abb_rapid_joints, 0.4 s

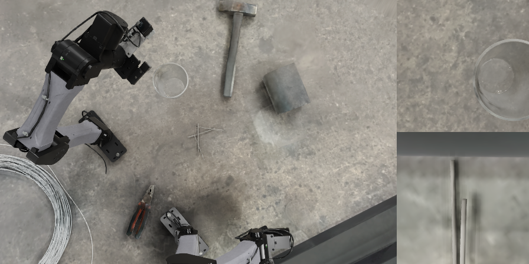R joints -35 87 40 -34 23 67, 176 -423 24, -9 -39 -91, -97 24 0, 2. L joints 11 77 98 -84 5 10, 274 273 313, 45 1 -89, 0 -100 0, 92. Camera 241 -27 1134, 3 4 -100, 76 -65 0
T_ROB_R: MoveAbsJ [-34.5,86.7,40.5,-33.7,22.9,67.3], vmax, fine, tool0;
T_ROB_R: g_MoveTo 2.2;
T_ROB_L: MoveAbsJ [11.3,76.8,98.5,-84.5,5.5,10.1], vmax, fine, tool0;
T_ROB_L: g_MoveTo 92.0;

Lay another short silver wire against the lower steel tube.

T_ROB_R: MoveAbsJ [-35.2,86.7,39.3,-31.7,26.8,66.5], vmax, fine, tool0;
T_ROB_R: g_MoveTo 0.0;
